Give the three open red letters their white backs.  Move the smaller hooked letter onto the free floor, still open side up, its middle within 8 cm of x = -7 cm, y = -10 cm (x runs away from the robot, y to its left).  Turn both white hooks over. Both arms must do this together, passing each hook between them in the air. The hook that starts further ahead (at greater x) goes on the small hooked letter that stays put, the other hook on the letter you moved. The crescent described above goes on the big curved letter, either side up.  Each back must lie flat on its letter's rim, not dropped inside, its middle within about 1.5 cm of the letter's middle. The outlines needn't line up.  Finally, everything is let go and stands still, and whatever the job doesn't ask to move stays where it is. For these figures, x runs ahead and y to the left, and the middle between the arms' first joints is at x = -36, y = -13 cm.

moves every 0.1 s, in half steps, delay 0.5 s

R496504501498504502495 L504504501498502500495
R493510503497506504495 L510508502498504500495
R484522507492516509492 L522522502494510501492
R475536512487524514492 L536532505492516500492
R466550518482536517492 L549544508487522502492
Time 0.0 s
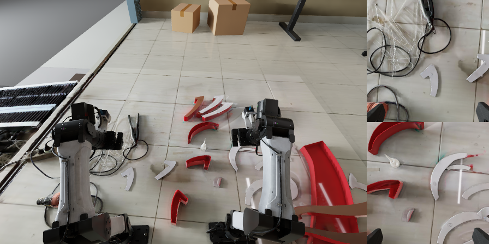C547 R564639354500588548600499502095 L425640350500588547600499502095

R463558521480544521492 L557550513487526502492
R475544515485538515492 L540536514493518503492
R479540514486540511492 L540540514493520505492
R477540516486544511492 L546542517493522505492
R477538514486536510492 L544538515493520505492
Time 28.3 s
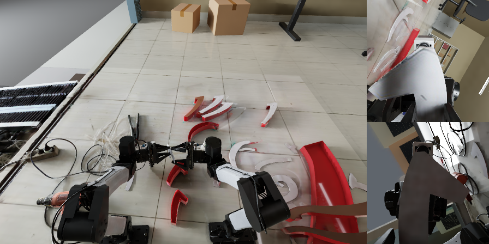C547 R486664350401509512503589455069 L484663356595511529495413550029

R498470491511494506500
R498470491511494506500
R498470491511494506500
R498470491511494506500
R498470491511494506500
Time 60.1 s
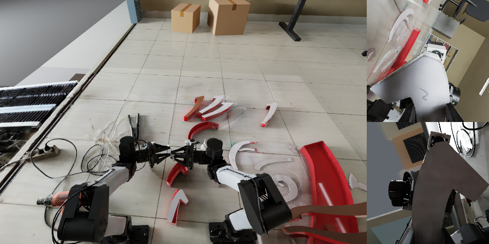C547 R486660348401504511500594467027 L484664356595512529496413550033

L500502500498500500521
L500502500498500500513
hold
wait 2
R502500500 L494500497
R504502503 L487500495
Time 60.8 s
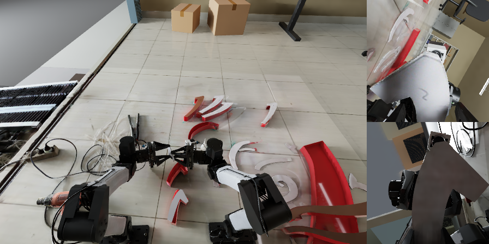C547 R486660348401504511500594467027 L484664356595512529496413550053

R509504504498502498500 L469498490500498500500
R513508505496506497500 L454498487502498502500
R514516503494512489500 L442500485506492509500
R516522503491520482500 L439504480509490516500
R512536500487526471500 L445506481514486523500
R506550499483532464500 L449510482517482530500
R502562498480530455500 L452520483516482536500
R502566500479530449500 L449524488514480541500
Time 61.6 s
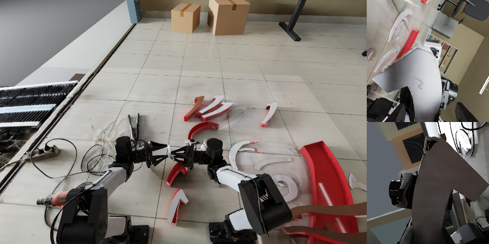C547 R486661348401505512501594466028 L480663355595511530495412548053

R507564503484526444500 L445526491514482545500
R510566502485522440500 L445526489511484549500
R515566499488518437500 L446528485509488551500
R515566495490514435500 L446528483506492552500
R518568493493510433500 L445528481504498554500
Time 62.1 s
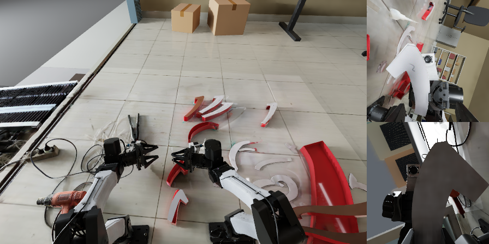C547 R487664347406522526511592462028 L470660353589520541505406534053

R520572494493506433500 L445528479502500553500
R523570494494502434500 L445530477500506553500
R523564494496500434500 L446534475496510552500
R524558492500496435500 L446534475492516551500
R522556490500494435500 L446532471492520551500
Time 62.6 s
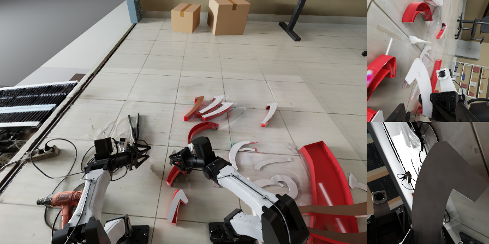C547 R485669347421551533536583458028 L460660352577537552528407524053

R524554490502492435500 L447530469490526551500
R526552493503490433500 L448530465487530548500
R528550493504488436500 L454528465486530542500
R530546494506488436500 L460528464485530538500
R530544492506486436500 L470524464484524528500
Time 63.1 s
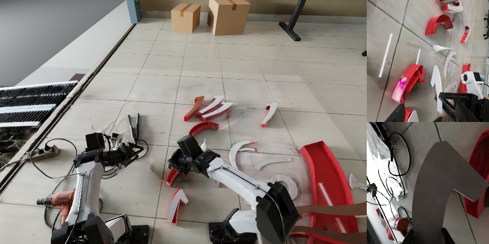C547 R485676346442575532563566460028 L450660352564555553557419516053

R530542494508484436500 L478520467484520519500
R530540494508484436500 L487520471486512511500
R534540494510482437500 L493518474487506506500
R533542496510484439500 L496516479487502502500
R533546496509484443500 L496514481487502502500
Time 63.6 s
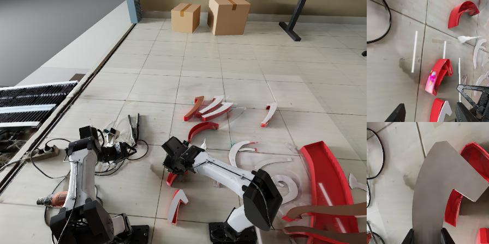C547 R484682345467589532585543470028 L441661351554571544578438505053

R533550500507490452500 L496512481488500500500
R531550500505494464500 L498512481488500500500
R528544501503496472500 L497512483488500500500
R527538499502498478500 L497512483488498500500
R525542497499500482500 L497512483488498500500
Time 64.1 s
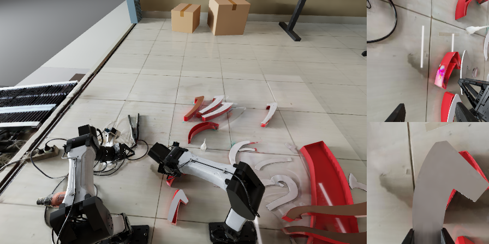C547 R484687344491593536598515484028 L440662349552576540582443500053

R525546495499502484500 L497512483488498500500
R526548493497502483500 L497512485488498498500
R526548493497502485500 L497510485488498498500
R523542494497502485500 L497510483488498498500
R524540492497502485500 L497510483488498498500
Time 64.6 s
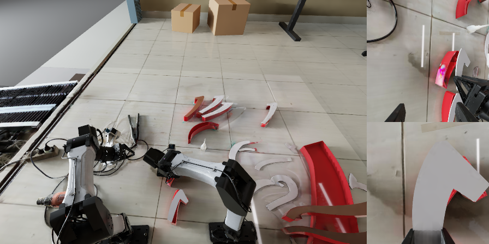C547 R485691344501592539599504490028 L440662349552576539583444500053

R523538494497502485500 L497510485488498498500
R526536493497502485500 L497510485488500498500
R526534491497502485500 L499510484488500498500
R526532491497502485500 L499510485488498498500
R526530491497502485500 L497510485488498498500
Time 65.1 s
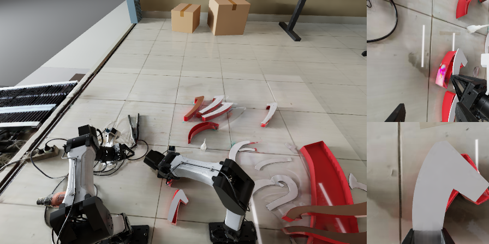C547 R485695344501592540600503490028 L440663349552576539583444500053

R526530491497502485500 L497510485488498498500
R528530491497502485500 L499510485488498498500
R528530491497502485500 L497510485488498498500
R528530491497502485500 L497510485488498498500
R526528491497502485500 L497510485488498498500
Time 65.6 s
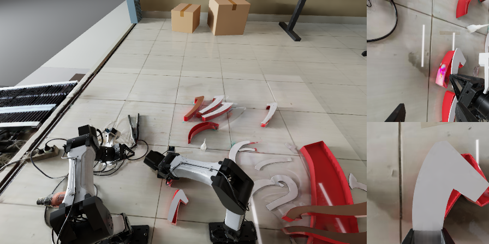C547 R485696345501592540600503491028 L440663349552576539583444500053

R528528491497504485500 L499510485488498498500
R528528491497504485500 L497510485488498498500
R528528491497504485500 L498510487490498498500
R526528491497504485500 L498508489490500500500
R528528491497504485500 L498508489492500500500
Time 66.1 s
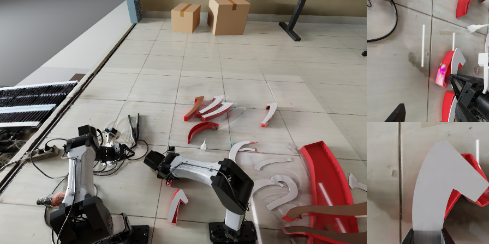C547 R485696345501592540600503491028 L440663349552576539583444500053

R524524492496502487500 L498508489492500500500
R522520492496502489500 L498508489492500498500
R522518492496502489500 L498508489492500498500
R522518492496502489500 L498508489492500498500
R520518492496502489500 L500508490492500498500
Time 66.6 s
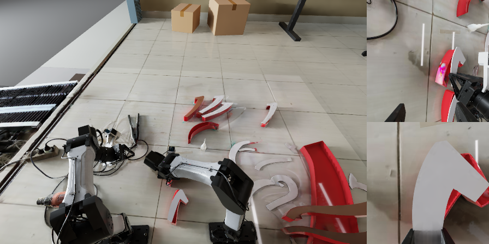C547 R485697344502592540600502491028 L440663348552576538582443501053

R520518492496502489500 L500506492492500498500
R522518494496502489500 L500506492494498499500
R522518494498502489500 L499504494
R520518492498502489500 L499504494
R520518492496502489500 L499504494
R520516494498502489500 L499504494
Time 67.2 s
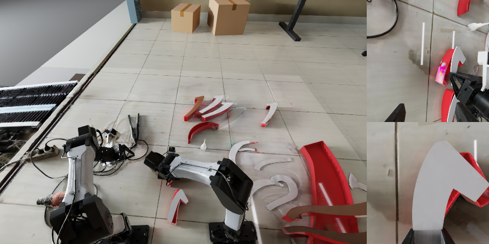C547 R486697344503592540600501491028 L439663348552577537582443501053

R520516494498504489500 L499504494
R520516494496502489500 L499504494
R520518494496502489500 L499504494
R520518494496502491500 L499504494
R518516493496502491500 L499504494
R520516494496502489500 L501502496
R518518493496502491500
R520516494496502491500
R520516494496502491500
R520516494496502491500
R524522490494504487500
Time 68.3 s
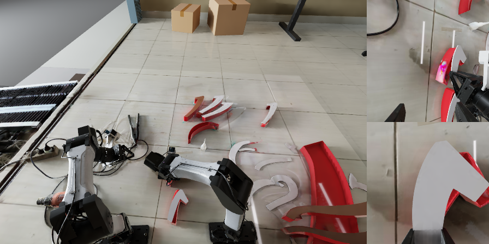C547 R486697344503592540600501491028 L439664347552577536582443503053

R529526489495504485500
R533528488493504484500
R531524490494504487500
R524518490496504489500
R520514494498504491500
R513506496499504494500
R506502499499502496500
R506502499
R506502499
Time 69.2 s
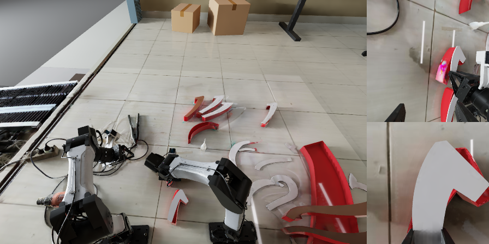C547 R487699344506592539600498491028 L439664347552577536582443503053

R506502499
R506502499
R506502501
hold
hold
R500496502
R499496504
R499498504
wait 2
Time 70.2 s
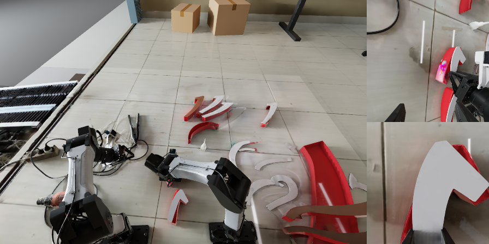C547 R488700343508592538599495491028 L439664347552577536582443503053

hold
R500498502502502500514
R500498502502502500512
R500498502502502500508
hold
hold
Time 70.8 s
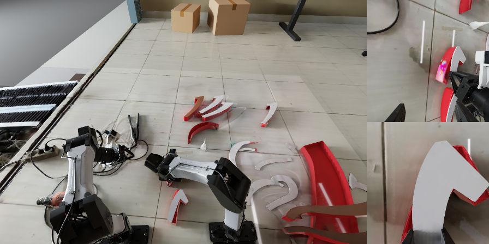C547 R488700343508592538599495491028 L439664347552577536582443503053

hold
R500492500
R502482500
R523470508500502502500
R542460516
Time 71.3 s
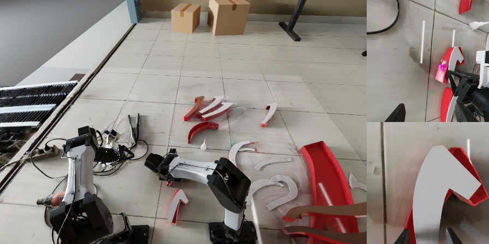C547 R488699344508592538599495489039 L439664347552577536582443503053

R566460525499506504527
R581460532501506506527
R586472527499504504515
R586486521495502503500
R581494522495502503500
R581496522497502506500
R556496515499500506500
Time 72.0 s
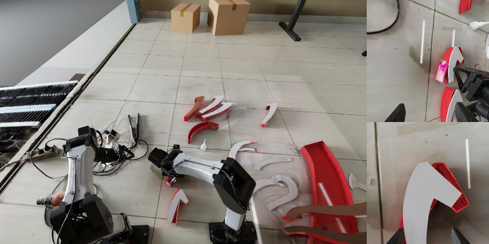C547 R494694348509591539599497485058 L439664347552577536582443503053

R552494516501498506500
R555492523502500509500
R568494527502502509500
R555492521502502509500
R551492522505500507500
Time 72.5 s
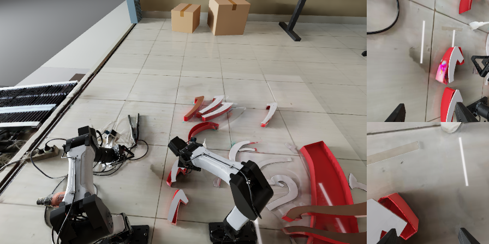C547 R513691355513592538597496476065 L439664347552577536582443503053

R552492524505500507500
R566492529505502507500
R552492524505502507500
R550492524507498507500
R552490526509498506500
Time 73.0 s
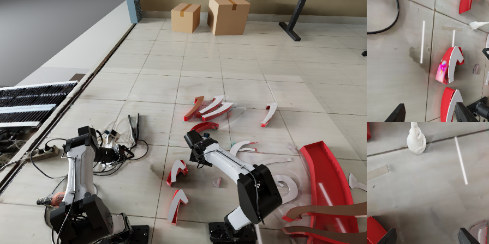C547 R526690360515591538595497469065 L439664347552577536582443503053

R563488533509500506500
R550490528509500506500
R547488530509498504500
R550488536511496504500
R561486544511498504500
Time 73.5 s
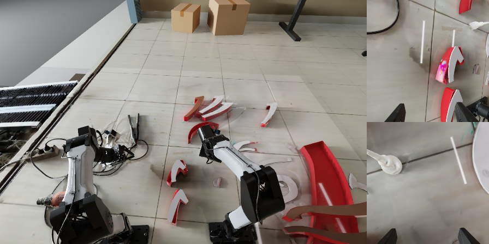C547 R539689366517591538593498463065 L439664347552577536582443503053

R549486542512498502500
R546486546512494502500
R546488548514494503500
R550488548514494503500
R544488545514494501500
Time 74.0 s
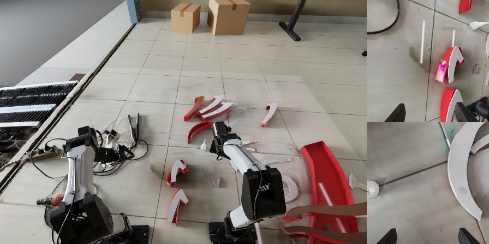C547 R554688370520590539590498457065 L439664347552577536582443503053

R531492541514492501500
R521496539512492500500
R517498536512492502500
R514498533512492502500
R512496531512494502500
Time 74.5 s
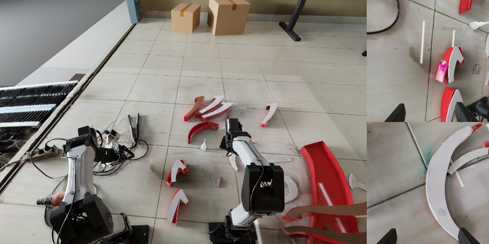C547 R567688375523589540588498453065 L439664347552577536582443503053

R509494528512494502500
R505498525511494504500
R502502523511494504500
R500504522511494504500
R497506518509494504500
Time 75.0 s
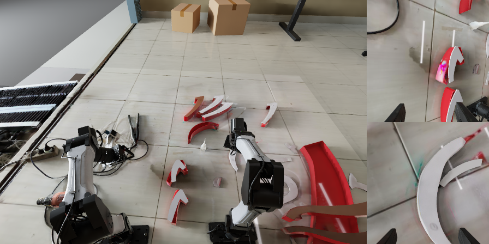C547 R572689379525588541588497453065 L439664347552577536582443503053

R495508513506494503500
R494508509505494505500
R495506507503494505500
R495504507505494505500
R495504507506494503500
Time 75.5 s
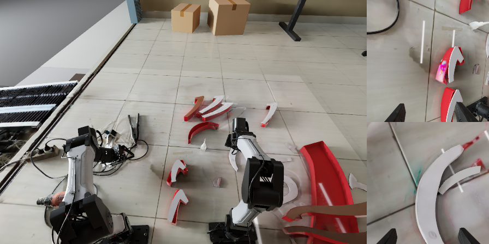C547 R574689381525586544588498453065 L439664347552577536582443503053

R495504507506494503500
R495504507506494503500
R495506505505494505500
R495506505503494505500
R495504503503496505500
R495502503
R495502503
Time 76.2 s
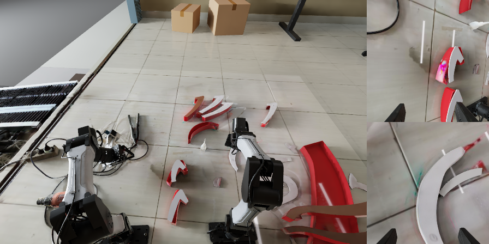C547 R574690382525586544588498453065 L439664347552577536582443503053

R495502503
R497502504
R497502504
hold
hold
hold
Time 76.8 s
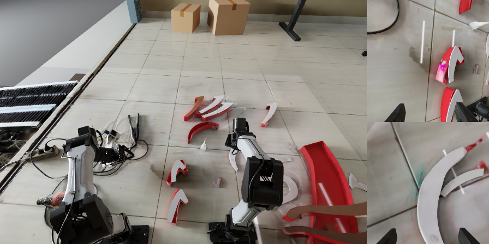C547 R574690382524586545589499454065 L439664347552577536582443503053

hold
hold
hold
hold
hold
hold
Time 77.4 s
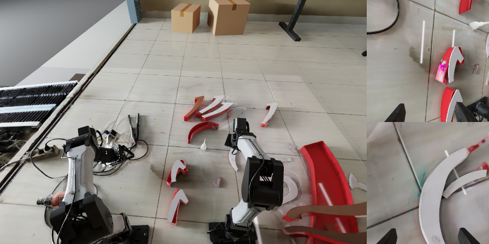C547 R574690382522586546589501455065 L439664347552577536582443503053

R500508498
R500514498
R500536498
R502550500
R502566502
R501568504
R502552511
